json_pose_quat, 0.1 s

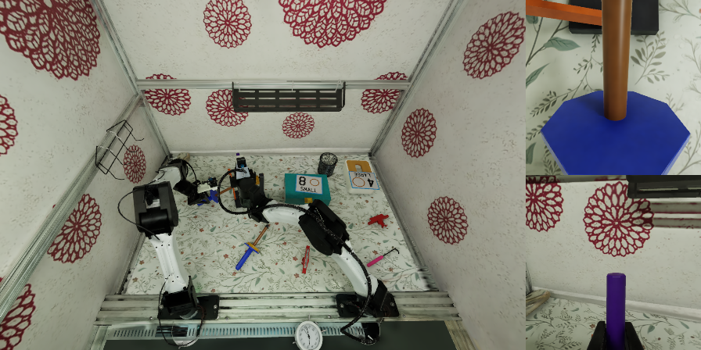R 480 144 223, 97 23 6, 24 -97 -2, 12. L 419 303 53, 11 -48 -87, -97 -23 0, 19. Camera -127 54 885, 64 -1 -77, -1 -100 0
{"right": {"position": [0.480, 0.144, 0.223], "rotation": [0.092, -0.682, -0.076, -0.722], "gripper": 0.012}, "left": {"position": [0.419, 0.303, 0.053], "rotation": [0.161, 0.757, -0.601, 0.199], "gripper": 0.019}}

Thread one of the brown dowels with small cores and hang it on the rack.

{"right": {"position": [0.476, 0.158, 0.216], "rotation": [0.085, -0.686, -0.079, -0.718], "gripper": 0.000}, "left": {"gripper": 0.000}}
